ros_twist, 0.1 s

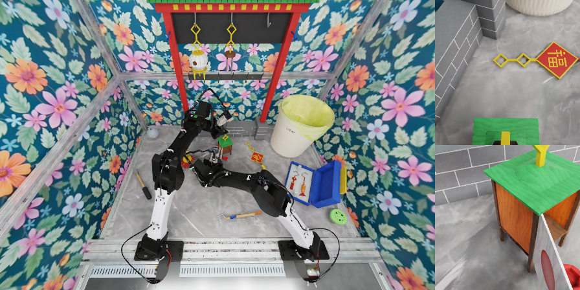R 424 61 88, 89 -27 -36, -30 -95 -2, 8. L 519 12 201, 27 -74 -61, -94 -34 -1, 5. Camera -46 62 799, 62 0 -78, 0 -100 0

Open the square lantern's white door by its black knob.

right_twist: {linear: {x: 0.000, y: 0.000, z: 0.000}, angular: {x: 0.00, y: 0.00, z: 0.00}}
right_gripper: {position: 0.007}
left_twist: {linear: {x: 0.000, y: 0.000, z: 0.000}, angular: {x: 0.00, y: 0.00, z: 0.00}}
left_gripper: {position: 0.000}
